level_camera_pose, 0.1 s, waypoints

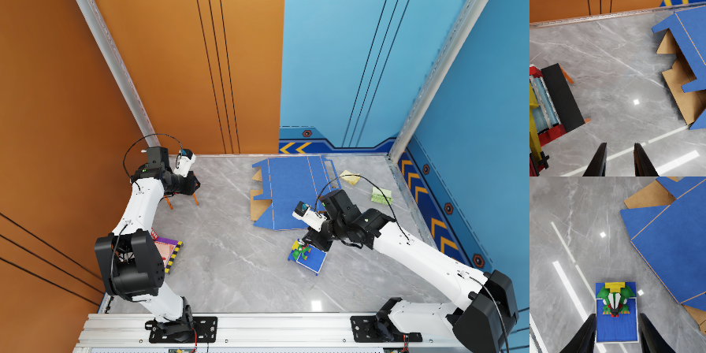R 129 715 369, -49 82 30, 53 1 85, 41. L -261 687 555, 31 77 56, 94 -15 -32, 25. Camera 875, -1 76 65, 100 1 0
R532679342451582530553501585041 L435672389531577556594485468025

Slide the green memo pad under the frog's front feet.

R536674345454582534561500580051 L446671384540572557589486456021
